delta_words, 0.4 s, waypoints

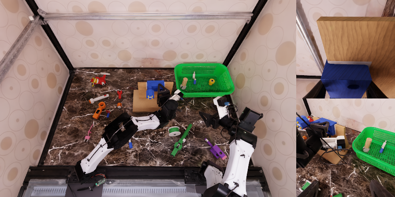R 291 677 360, -52 37 77, 83 2 55, 74. L 70 753 537, -26 0 96, 0 100 0, 56. Camera 912, 0 85 53, 100 0 0

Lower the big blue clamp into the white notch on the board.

R right 0 tipaway 0 open 1 L left 3 up 12 away 4 tipaway 1 tipright 2 close 34
